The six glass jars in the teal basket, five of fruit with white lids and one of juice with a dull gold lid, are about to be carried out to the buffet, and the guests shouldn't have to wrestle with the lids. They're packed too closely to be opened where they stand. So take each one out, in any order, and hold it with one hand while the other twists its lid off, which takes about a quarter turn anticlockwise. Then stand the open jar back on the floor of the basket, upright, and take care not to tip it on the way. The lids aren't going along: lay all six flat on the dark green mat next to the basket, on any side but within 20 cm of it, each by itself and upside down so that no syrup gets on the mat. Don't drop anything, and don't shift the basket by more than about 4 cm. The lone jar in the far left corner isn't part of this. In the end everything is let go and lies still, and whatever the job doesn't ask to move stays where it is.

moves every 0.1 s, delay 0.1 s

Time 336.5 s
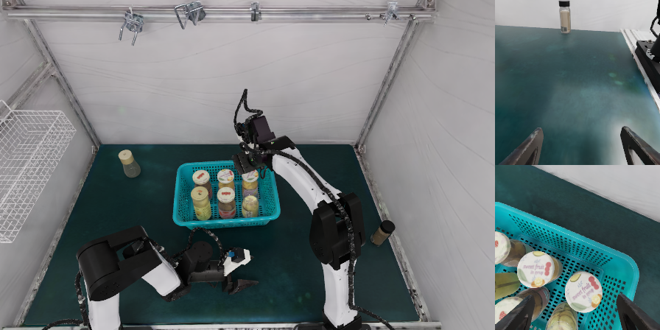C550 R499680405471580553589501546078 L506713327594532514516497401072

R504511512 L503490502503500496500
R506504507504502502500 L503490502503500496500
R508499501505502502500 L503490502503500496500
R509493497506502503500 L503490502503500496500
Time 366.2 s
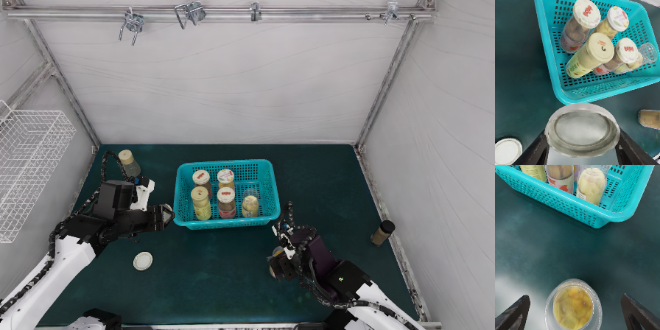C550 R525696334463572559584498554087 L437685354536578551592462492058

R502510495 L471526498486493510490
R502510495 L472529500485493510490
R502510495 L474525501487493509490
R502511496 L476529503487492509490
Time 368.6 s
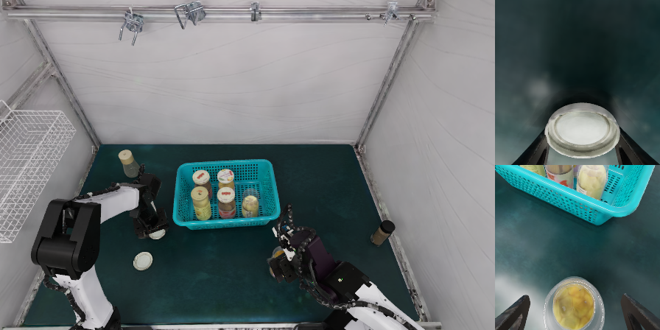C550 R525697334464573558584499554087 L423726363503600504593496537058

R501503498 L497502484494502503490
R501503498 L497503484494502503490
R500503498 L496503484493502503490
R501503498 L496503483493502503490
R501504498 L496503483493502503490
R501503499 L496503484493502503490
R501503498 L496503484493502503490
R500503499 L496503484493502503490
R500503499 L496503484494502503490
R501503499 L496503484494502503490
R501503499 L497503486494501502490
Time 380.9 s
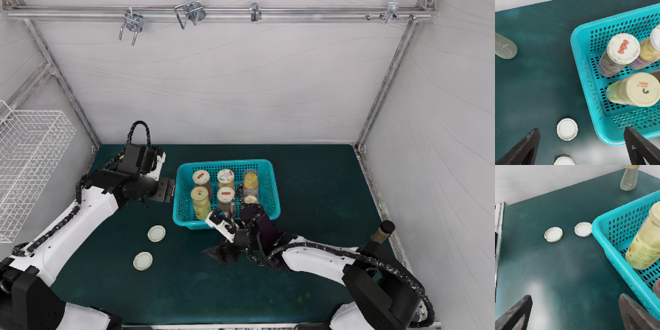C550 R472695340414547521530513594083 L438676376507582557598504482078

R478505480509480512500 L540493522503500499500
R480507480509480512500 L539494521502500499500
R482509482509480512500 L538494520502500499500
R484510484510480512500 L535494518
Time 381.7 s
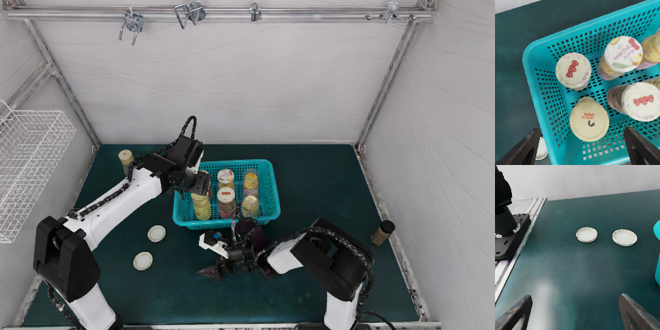C550 R464709331406532493496508600083 L460681383508584554597506477078

R488495501509490510500 L507483508514499492500
R492492502508493507500 L506479510513499492500
R496494501506496505500 L506480510511499493500
R498499502504497503500 L505484509510499494500
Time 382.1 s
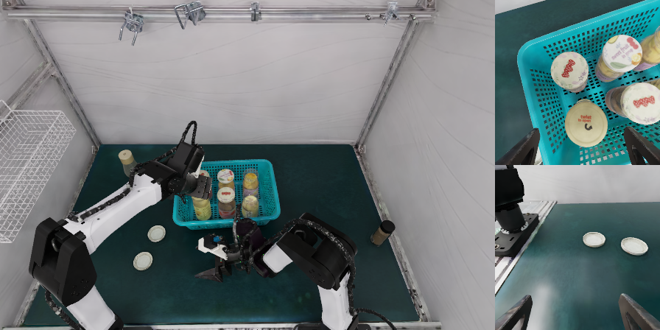C550 R462708331405528489490504599083 L460682383509582557597505477078

R498503502503498501500 L504487507509499494500
R500506502 L504489506508499495500
R499505501 L504485507508499494500
R499504501 L505481508509499494500
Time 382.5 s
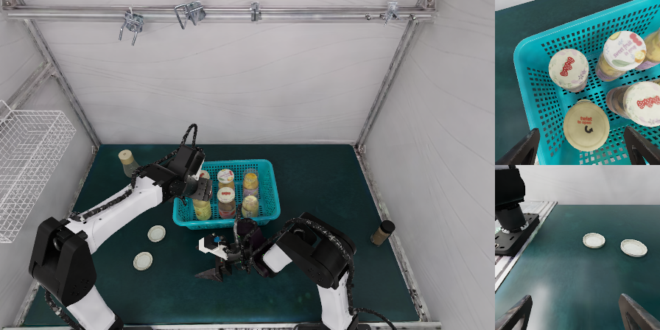C550 R463709331404528489490503599083 L460685383509582556597505477078

R499503501 L505480508509499494500
R499502501 L504480507509499494500
R499502501 L504480507508499494500
R499502501 L504480506508499495500
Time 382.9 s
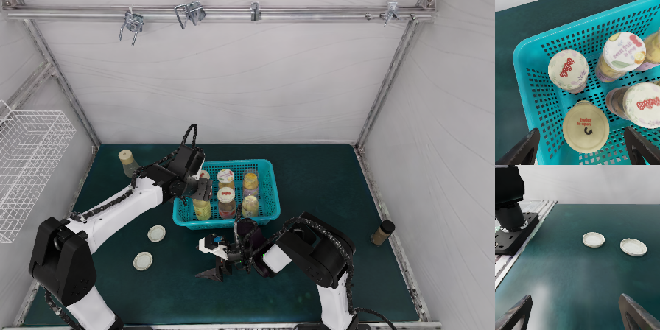C550 R463709332404528489490503599083 L460685383509582557597505477078

R499502500 L504479506508499495500
R499502500 L504479507508499495500
R498502500 L504479507508499495500
R498501501 L504479507508499495500
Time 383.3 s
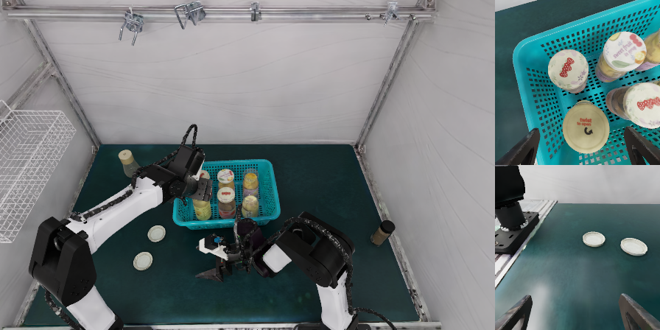C550 R463709331405528489489503599083 L460685383509582557597505477078

L504479507508499495500
L504479506508499495500
L504480506508499495500
R498499501 L503484505507499496500
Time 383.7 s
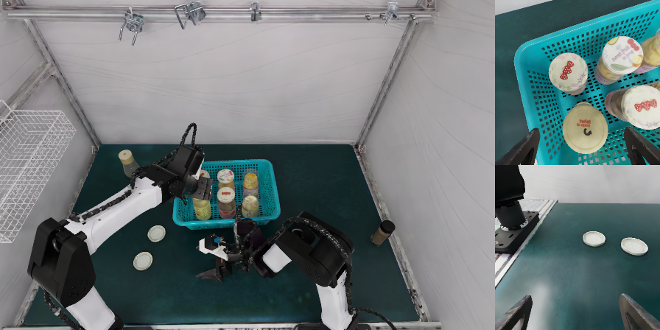C550 R463710331405528489489503599083 L460682384511580559597503478078

R498499501 L502490504505500497500
R498498501 L502494503503500498500
R498498502 L501495502503500498500
R498498502 L501495502503500498500
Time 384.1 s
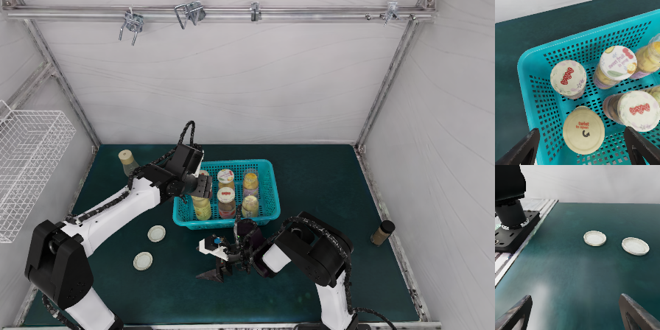C550 R463710331405528488489502599083 L461681384511578561598503478078

R498498502 L501495502502500498500
R498498502 L501494502
R498498502 L501494502
R499498502 L501494502
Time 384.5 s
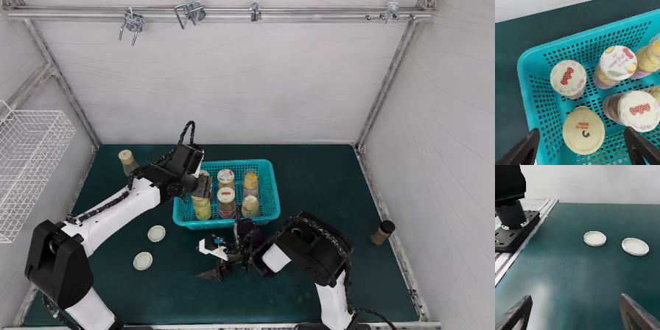C550 R462710332405527488488502599083 L461681384511578561598503478078

L501494502
L501494502
L501494502
L501494502
L502501500
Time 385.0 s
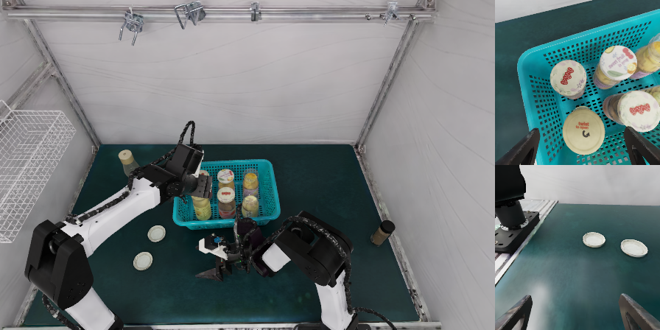C550 R462710332404527488488501599083 L461681384512578561598503478078

L503509499501500499500
L503521498
L503528499501500500500
L504526500
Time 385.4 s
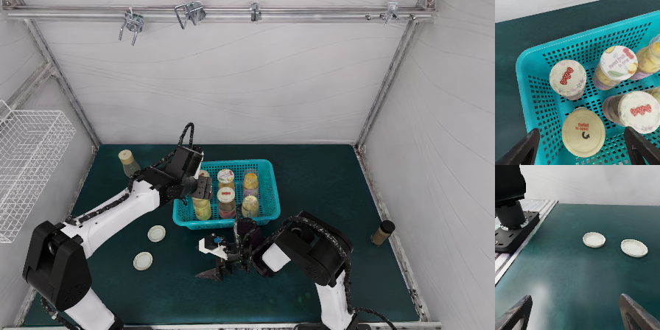C550 R462710332404527488488501599083 L461686383512578562598502478078

L504521502
L504514504503500499500
L502514503
L501515502
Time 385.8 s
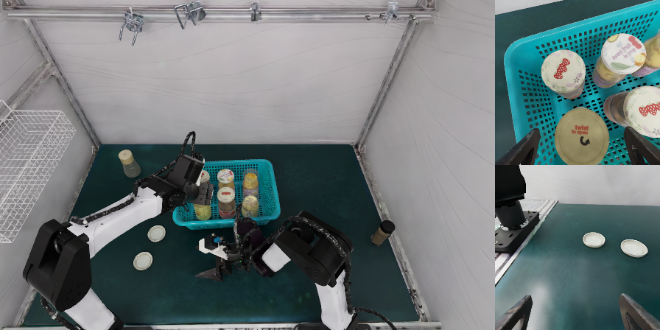C550 R462710332404527488488501599083 L461690383513577563598501478078

L501514501
L500513500
L499515498
L498514497498500502500
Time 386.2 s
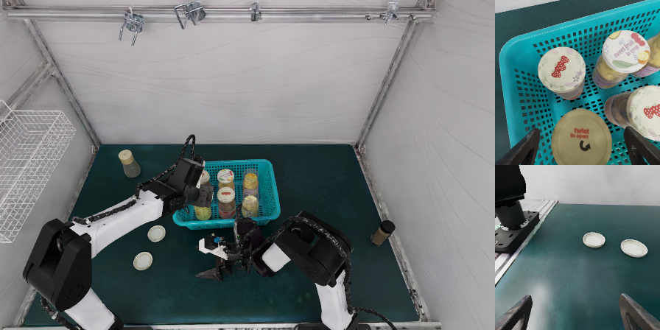C550 R462710332404527488488501599083 L461693383513576564598501478078

L498511498
L499507499
L499507499
L499507499
L499507499
L499507499
L499507499
L499506499
L499506500
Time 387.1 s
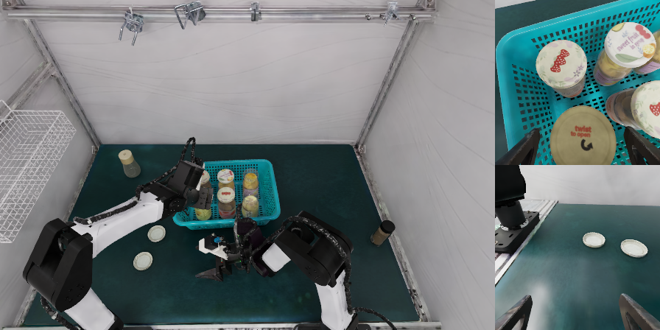C550 R462710332404527488488501599083 L461694383513577563598502478078

L500505500
L500505500
L500505500
L500505500
L500504500
L500505500
L500504500
L500504500
L500504500
L500504500
L500504500
L500504500
L500503500
hold
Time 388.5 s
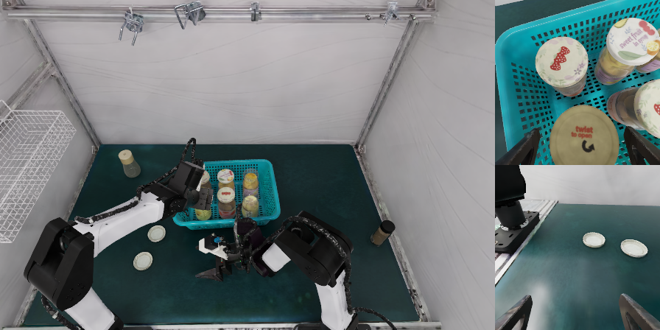C550 R462710332404527488488501599083 L461695383512577562598502478078

hold
hold
L500500500500500500460
L500500500500500500460
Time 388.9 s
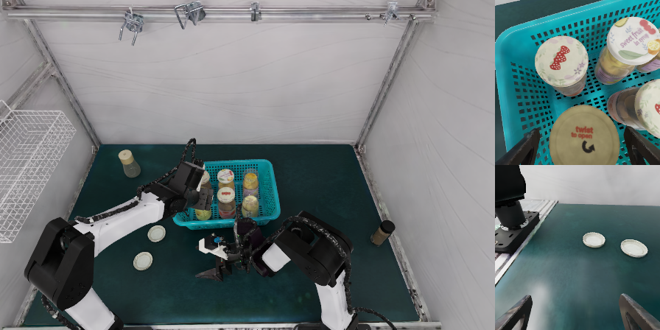C550 R462710332404527488488501599083 L461695383512577562598502478061

L500500500500500500478
L500500500500500500484
L500500500500500500484
L500500500500500500484
L502486505503500498490
L505471510506499497490
L505466511508499496490
L505459510507499496490
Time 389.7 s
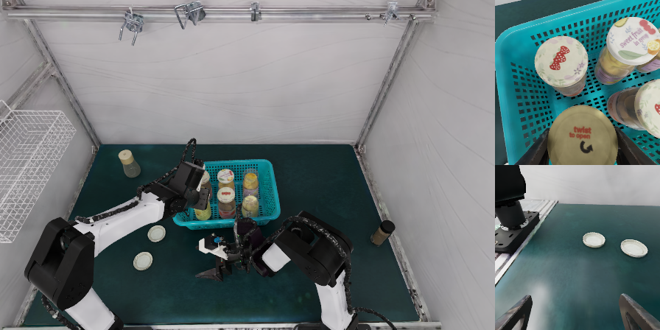C550 R462710332404527488488501599083 L460695382512578562598502478055

L505453510508499496490
L506438508507505496490
L508426507508511496490
L508430506508512495490
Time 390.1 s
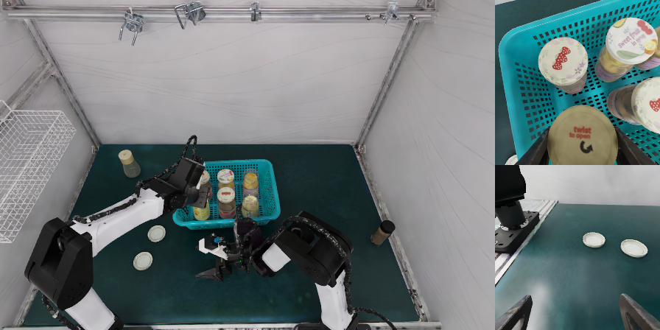C550 R462710332404527488488501599083 L461690382512580559597504475055

L507426504509516494490
L502424501509518495490
L501419500509519495490
L503426501511515494490
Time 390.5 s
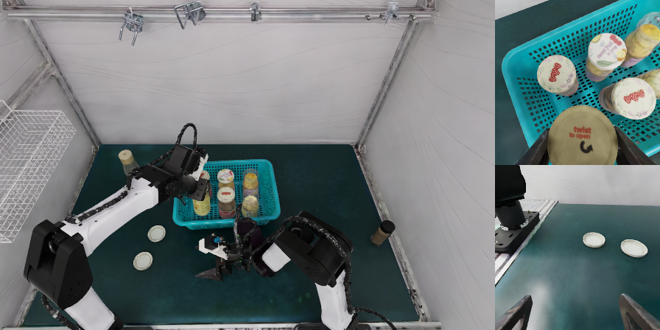C550 R462710332404527488488501599083 L462678383521581555592503460055

L505424498511519493490
L505424493509523494490
L502422482509528493490
L500423475511530492490
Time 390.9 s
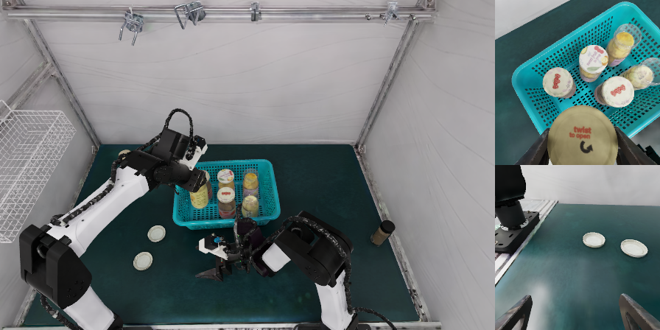C550 R462710332404527488488501599083 L461667382531580552584502447055

L501442475510524493490
L500456463508524494490
L500461457509525493490
L500463460509523491490
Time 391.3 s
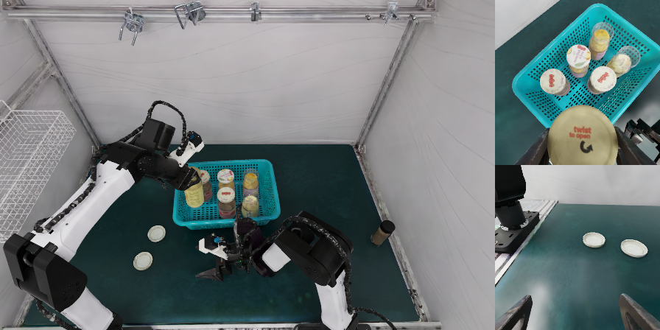C550 R462710332404527488488501599083 L459663375541580543572501430055

L497466456508524491490
L497469454508526491490
L499471460508523492490
L499471455507524491490
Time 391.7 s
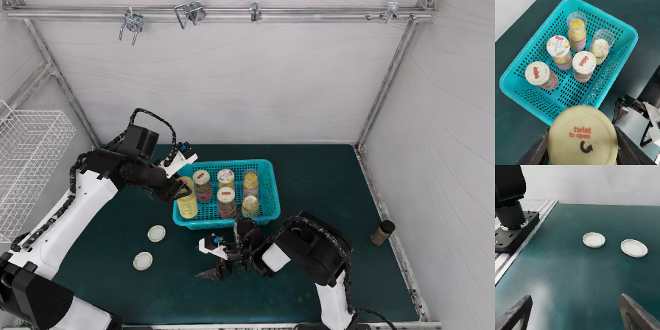C550 R462710332404527488488501599083 L455662364549580535558500419055

L500471452507526491490
L501472456506524490490
L499476451505525490490
L500478448505528489490
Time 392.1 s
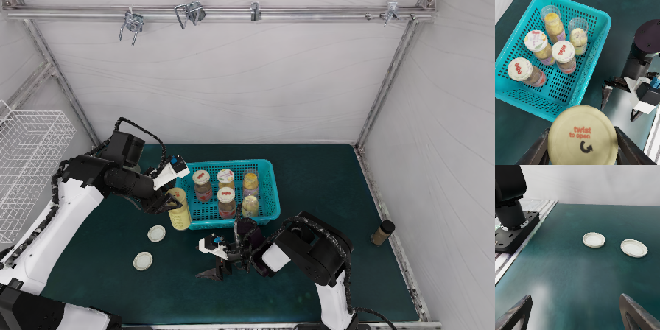C550 R462710332404527488488501599083 L452661354555580525542500409055

L502479456505523490490
L503484456504525489490
L504488457505527488490
L503501459502529488490
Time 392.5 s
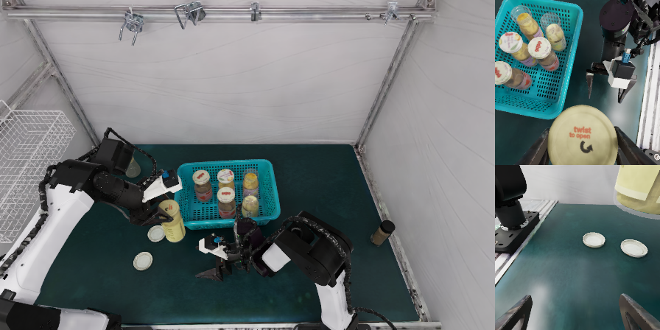C550 R462710332404527488488501599083 L449663343559579512520500402055

L503509462500530488490
L505513465500530487490
L507515468500530486490
L507520474501529487490
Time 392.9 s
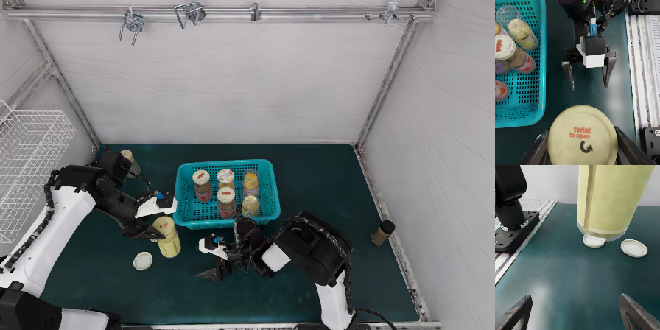C550 R462710332404527488488501599083 L446672337560580496496498400055

L507521479503527487490
L508512485504521487490
L509514487503517488490
L509517488502515490490
